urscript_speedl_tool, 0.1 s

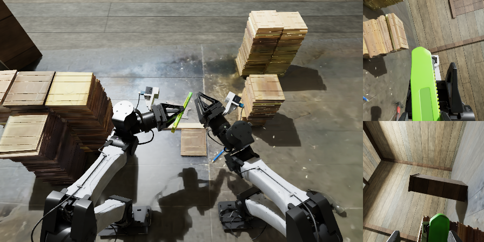R 53 551 431, -58 -23 78, -7 97 24, 48. L -11 570 396, 93 1 36, 9 -97 -23, 33. Camera 875, -1 85 53, 100 1 0

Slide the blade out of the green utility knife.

speedl(in_tool([-0.130, -0.005, -0.075, 0.00, -0.03, 0.01]), a=5) # right
rq_move(241) # right
speedl(in_tool([0.000, 0.000, 0.000, -0.02, -0.03, 0.02]), a=5) # left
rq_move(255) # left
